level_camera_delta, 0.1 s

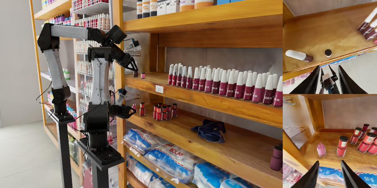R -60 344 1062, 68 22 70, 72 3 -70, 55. L -37 114 1037, 69 66 29, 36 2 -93, 47. Camera 379, 0 23 97, 100 0 0

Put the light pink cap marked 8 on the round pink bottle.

R494489509507506492501 L499493499498500499501
